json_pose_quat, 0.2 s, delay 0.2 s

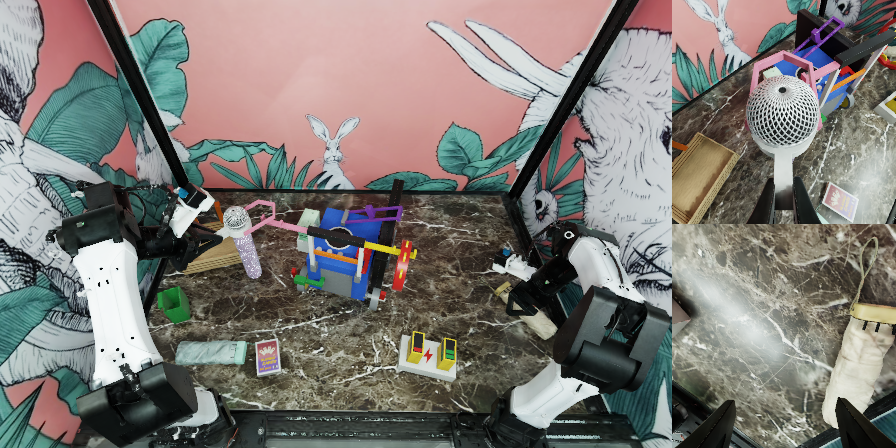R 263 -392 116, -2 20 -98, 63 -76 -17, 71. L 292 298 335, 54 -61 -58, -74 -67 1, 12. Camera -122 55 888, 63 0 -77, 0 -100 1
{"right": {"position": [0.263, -0.392, 0.116], "rotation": [0.098, -0.937, -0.334, -0.023], "gripper": 0.071}, "left": {"position": [0.292, 0.298, 0.335], "rotation": [0.190, 0.813, -0.361, 0.414], "gripper": 0.012}}

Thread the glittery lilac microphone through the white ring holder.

{"right": {"position": [0.291, -0.445, 0.100], "rotation": [0.016, -0.948, -0.317, -0.013], "gripper": 0.072}, "left": {"gripper": 0.000}}
